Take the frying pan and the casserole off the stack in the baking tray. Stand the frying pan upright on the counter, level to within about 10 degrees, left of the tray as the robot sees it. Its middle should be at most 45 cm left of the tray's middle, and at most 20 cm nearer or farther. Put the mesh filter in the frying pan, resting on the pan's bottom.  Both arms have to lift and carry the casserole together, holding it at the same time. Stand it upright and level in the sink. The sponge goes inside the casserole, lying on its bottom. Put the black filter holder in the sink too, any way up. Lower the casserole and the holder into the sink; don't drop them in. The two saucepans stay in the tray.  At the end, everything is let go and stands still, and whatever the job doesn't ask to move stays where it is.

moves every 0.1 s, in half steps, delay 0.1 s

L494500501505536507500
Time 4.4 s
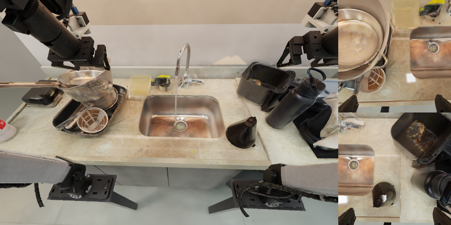C552 R587562337499586551600502498094 L440563344502589545600499497093

L485498501511572515500
L439500497518590520490
L403494495527596524490
L375492493531594527486
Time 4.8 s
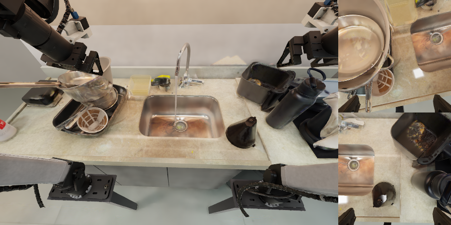C552 R587562337499586551600502498094 L432565343508590544597504474087

L370494494534598530491
L365498497530594531487
L361506498527590528491
L366506503522576523490
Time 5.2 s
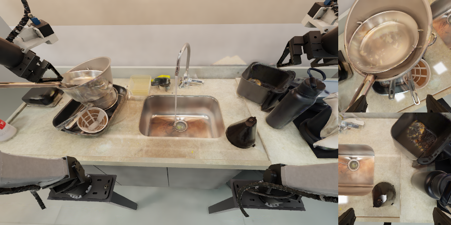C552 R587562337499586551600502498094 L405566340511586550583520448070

L377496508522564519494
L423486508521550515494
L454480506518538510500
L489480504513526505500
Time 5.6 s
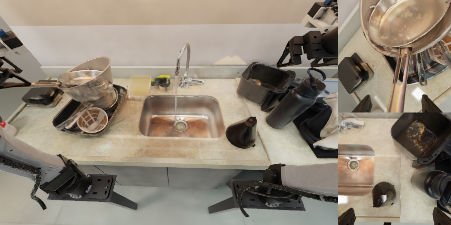C552 R587562337499586551600502498094 L381570341515584552566531431060

L505480503510518500500
L514486501509512498500
L514488501507508495500
L512488503505504495500
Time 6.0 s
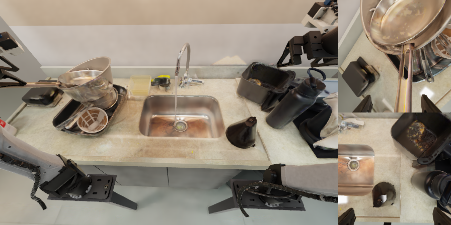C552 R587562337499586551600502498094 L380569341516583553560534428060

L510488502506502493500
L508490502505502495500
L506492501
L504496501
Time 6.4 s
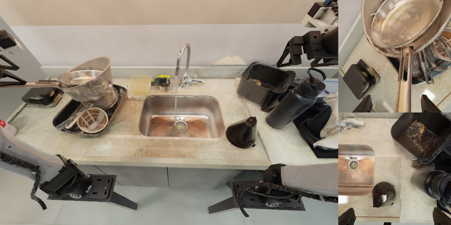C552 R587562337499586551600502498094 L381567341519582554560534428060

hold
hold
hold
hold
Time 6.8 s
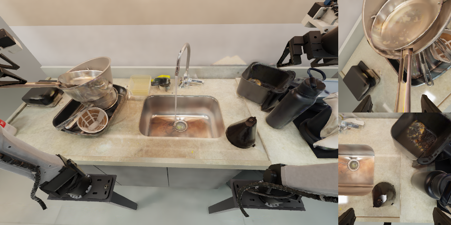C552 R587562337499586551600502498094 L382567341520582554560534428060

L505526503486496491500
L515550507471492483500
L519568514462492477500
L525578518460494477500
L523572515463496482500
L522568511467498484500
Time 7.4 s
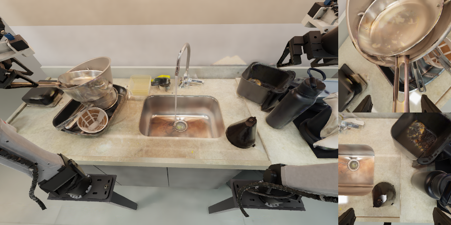C552 R587562337499586551600502498094 L385576345529586542563515424060

L516550503475498491500
L510536494480498496500
L505524489486496499460
L505520489488498499460
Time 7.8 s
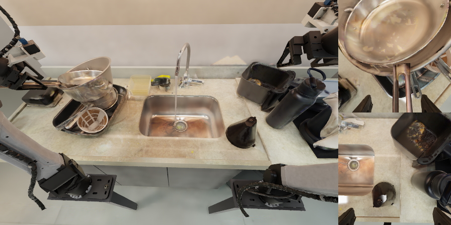C552 R587562337499586551600502498094 L387580347533587537564508423042

L508516492489496495460
L509512498493494494476
L509492498501484494476
L511472496509476496476
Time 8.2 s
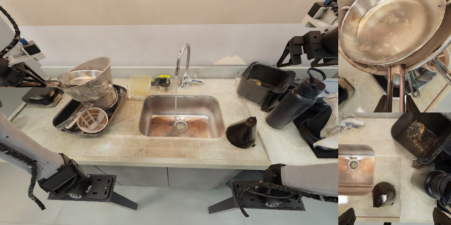C552 R587562337499586551600502498094 L387580346533587535564506424024

L519462490516468493490
L527450490524464493490
L537444480530466494490
L547440473532470495490
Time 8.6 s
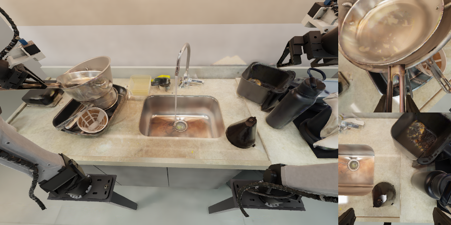C552 R587562337499586551600502498094 L390580343530587539574506433024

L535444489531480497490
L523450505528488496490
L513456517525496497490
L512464521524498495490
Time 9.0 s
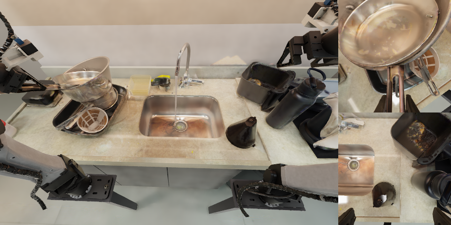C552 R587562337499586551600502498094 L393577338524586545581508441024

L510464521523500497490
L510464521523500497490
L510464519525502497490
L512466519523502497490
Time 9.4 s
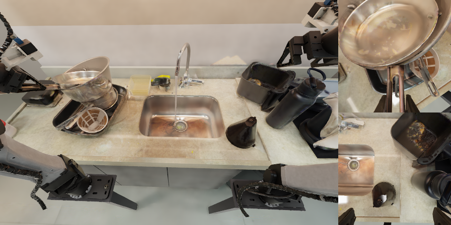C552 R587562337499586551600502498094 L393576338524585546581509443024

L512472519519504496490
L513480517513504495490
L509488514510504494490
L506492510507504497490
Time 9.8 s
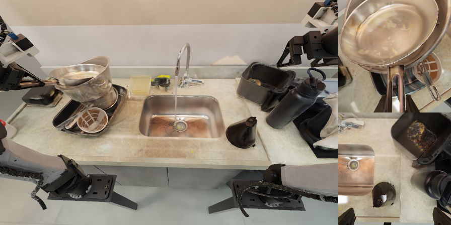C552 R587562337499586551600502498094 L394573340524582552581513443024

L503496507
L501498504
hold
hold
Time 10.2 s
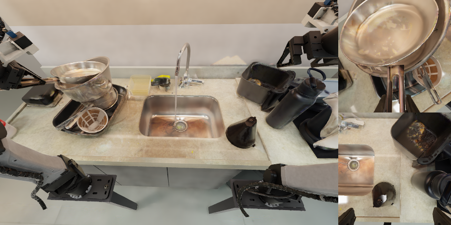C552 R587562337499586551600502498094 L394572341525580554581513443024

hold
L484468499508488502490
L470436497516476501490
L437410498532464511490
L410396499544456522490
L384438487548448525490
L365482479546442524490
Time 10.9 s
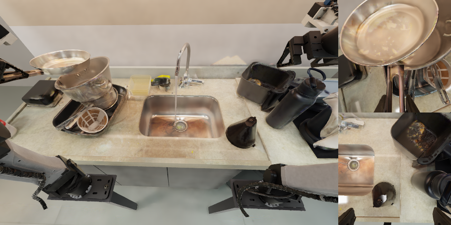C552 R587562337499586551600502498094 L383561339507571570590526464024

L352532467543440520490
L341558461536440520490
L349574459532448523490
L364578458528458529490
